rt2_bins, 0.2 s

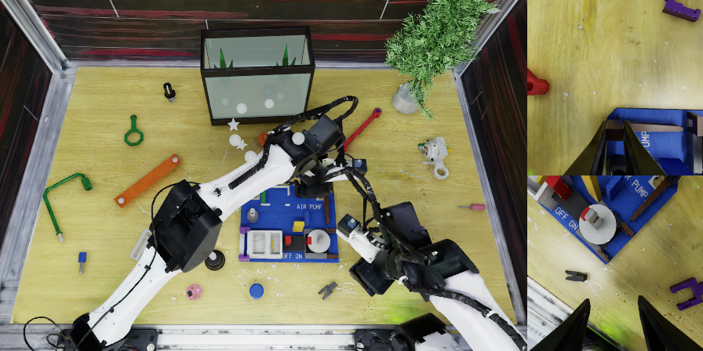R 160 -225 76, 19 19 -96, 70 -71 -1, 63. L 354 -165 31, 2 -47 -88, -100 -1 -2, 19. Camera 4 -5 857, 42 -1 -91, 0 -100 1

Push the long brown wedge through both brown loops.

0 128 128 128 128 128 128 76 128 128 128 128 128 128 240
